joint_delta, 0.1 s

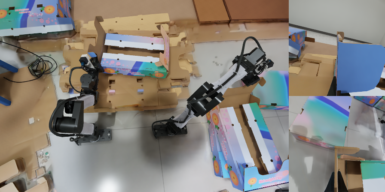R joints -56 102 98 -49 33 10, 180 -656 253, -16 -72 -68, -94 -9 32, 3. L joints -8 84 24 68 -1 -14, 406 178 244, 98 -11 15, -14 -96 25, 3. Camera -151 -29 1017, 36 -6 -93, -8 -100 3

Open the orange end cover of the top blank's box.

R543554530477609486497 L500495502492495500497
